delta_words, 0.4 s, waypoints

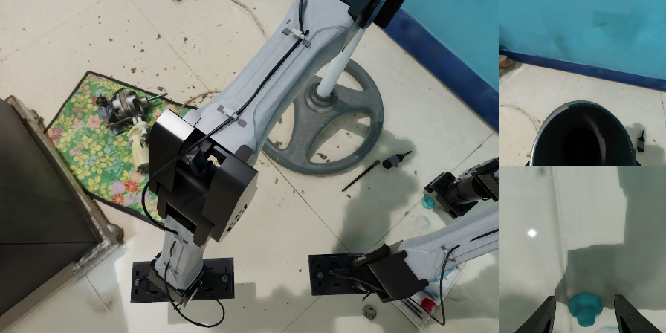R 534 830 142, 4 100 2, 61 -1 -79, 58. L 216 391 418, 48 58 66, 81 0 -59, 46. Camera 846, 1 96 27, 100 -1 0

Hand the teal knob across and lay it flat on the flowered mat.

R left 7 up 3 near 6 tipnear 1 tipleft 1 open 1 L tipaway 0 close 6
